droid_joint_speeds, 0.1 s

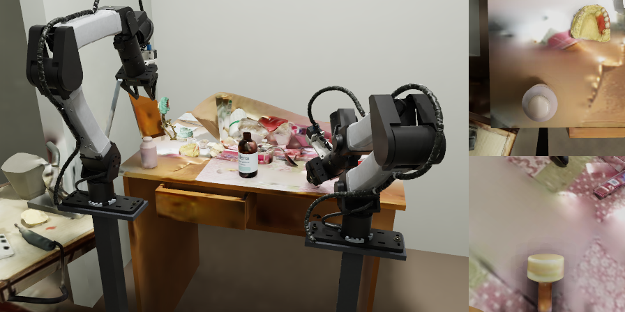R joints 18 42 8 -8 -8 -22, 221 -214 49, 66 36 -66, 61 -77 19, 64. L joints -6 65 71 -72 -2 -5, 243 292 225, 42 -1 -91, -1 -100 1, 47. Camera -869 -266 549, 89 24 -39, 26 -97 0

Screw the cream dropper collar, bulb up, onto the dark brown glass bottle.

[0.08, 0.70, -0.04, 0.68, 0.02, 0.07, 0.32, 0.00, -0.01, -0.01, 0.01, 0.00, 0.00, 0.48]
